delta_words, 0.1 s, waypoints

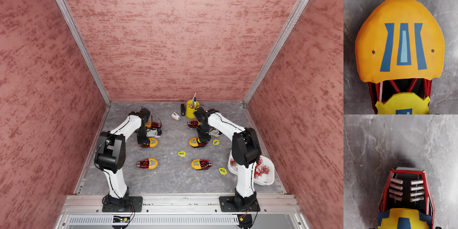R 202 824 466, 1 100 -1, 10 -1 -99, 47. L -168 823 449, 0 100 -1, 20 -1 -98, 46. Camera 888, 1 77 63, 100 -1 0

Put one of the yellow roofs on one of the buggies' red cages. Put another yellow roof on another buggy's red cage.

R right 0 tipaway 0 open 12 L right 0 tipaway 0 open 12
